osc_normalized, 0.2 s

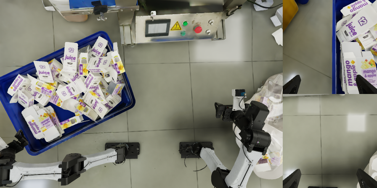R 270 -255 301, 47 3 -88, 4 -100 -1, 95. L 108 739 191, 56 30 -77, 47 -88 0, 95. Camera 295 210 1191, 2 -8 -100, 1 -100 8

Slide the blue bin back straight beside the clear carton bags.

[0.000, 0.000, 0.000, 0.000, 0.000, 0.000, -1.00, -0.001, 0.003, 0.002, 0.006, -0.003, 0.003, -1.00]
